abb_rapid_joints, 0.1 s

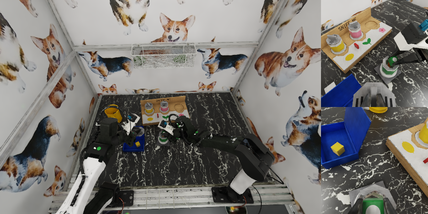R joints 45 96 55 5 -15 -21, 315 36 115, 40 71 -58, 91 -40 14, 23. L joints -14 51 48 -32 26 16, 265 169 240, 63 -58 -52, -68 -73 0, 8. Camera -119 58 878, 64 -1 -77, -3 -100 -1
T_ROB_R: MoveAbsJ [45.2,95.8,54.6,4.8,-14.8,-20.8], vmax, fine, tool0;
T_ROB_R: g_MoveTo 23.2;
T_ROB_L: MoveAbsJ [-14.0,50.6,48.5,-32.0,26.3,16.1], vmax, fine, tool0;
T_ROB_L: g_MoveTo 7.7;

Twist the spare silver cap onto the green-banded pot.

T_ROB_R: MoveAbsJ [43.9,97.8,65.6,-13.6,-17.8,-19.3], vmax, fine, tool0;
T_ROB_R: g_MoveTo 11.9;
T_ROB_L: g_MoveTo 0.0;
